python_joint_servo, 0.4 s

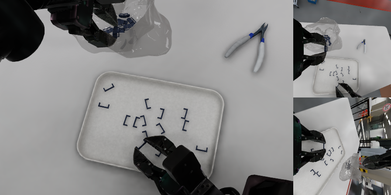R joints -26 -39 77 -109 -42 12 -26, 367 64 36, 61 61 -50, 71 -71 0, 24. L joints -66 36 -66 -84 -3 33 -67, 580 127 159, 18 -35 -92, -98 6 -21, 27. Camera 152 -6 852, 37 8 -92, 3 -100 -7
right.servo_j([-0.448, -0.677, 1.347, -1.902, -0.735, 0.214, -0.459])
right.gripper.move(0.024)
left.servo_j([-1.144, 0.636, -1.154, -1.464, -0.053, 0.571, -1.173])
left.gripper.move(0.027)

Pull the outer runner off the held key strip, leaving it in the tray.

right.servo_j([-0.436, -0.667, 1.355, -1.865, -0.717, 0.187, -0.447])
right.gripper.move(0.013)
left.servo_j([-1.135, 0.511, -1.079, -1.277, -0.102, 0.640, -1.085])
left.gripper.move(0.016)
